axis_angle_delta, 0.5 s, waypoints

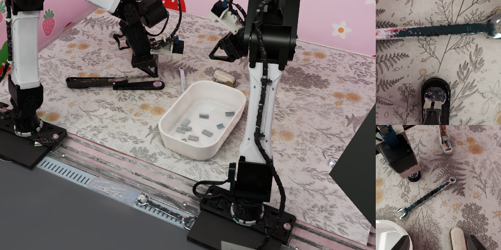R 388 -63 138, 3 77 -63, 100 -8 -5, 58. L 321 112 48, 18 -21 -96, -89 -44 -7, 0. Camera -535 -444 795, 65 34 -69, 45 -89 -2

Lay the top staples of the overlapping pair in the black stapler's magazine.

right position: 0.0 0.0 0.0; rotation: -0.30 -0.19 0.93 0.1
left position: 0.0 -0.3 1.8; rotation: 0.62 0.77 -0.16 0.8
